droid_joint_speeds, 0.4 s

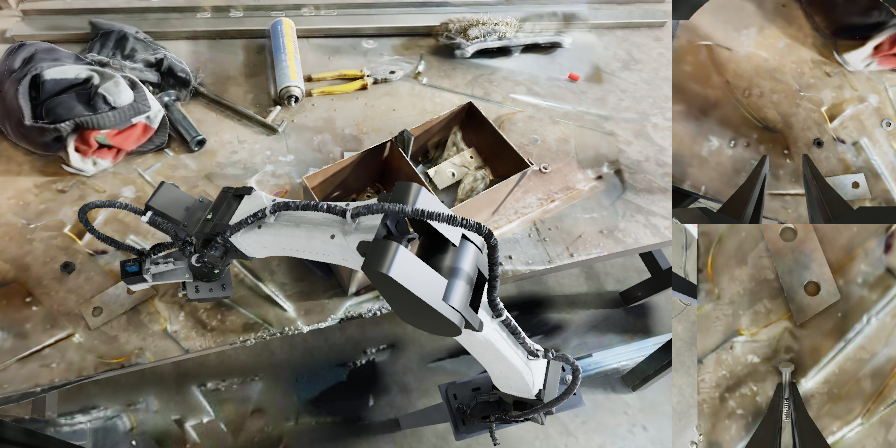R joints 54 132 102 -39 -15 -34, 272 139 20, 0 43 -90, 100 1 1, 8. L joints 17 83 60 -36 1 0, 344 418 126, 49 14 -86, 30 -96 1, 36. Camera 3 -6 700, 43 -14 -89, -23 -97 4

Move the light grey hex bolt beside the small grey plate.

[0.00, 0.02, -0.01, 0.03, -0.01, -0.01, 0.98, 0.00, 0.00, 0.00, 0.00, 0.00, 0.00, 0.61]
